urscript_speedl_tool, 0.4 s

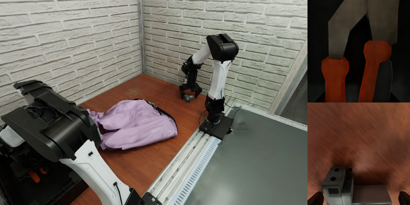R 238 586 896, 1 100 1, 99 -1 13, 90. L -457 571 356, -22 95 21, 60 -4 80, 65. Camera 606, 0 58 82, 100 0 0

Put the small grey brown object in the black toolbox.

speedl(in_tool([0.000, 0.001, 0.000, 0.00, 0.00, 0.00]), a=5) # right
rq_move(1) # right
speedl(in_tool([-0.001, -0.001, 0.000, 0.00, -0.01, 0.00]), a=5) # left
rq_move(186) # left
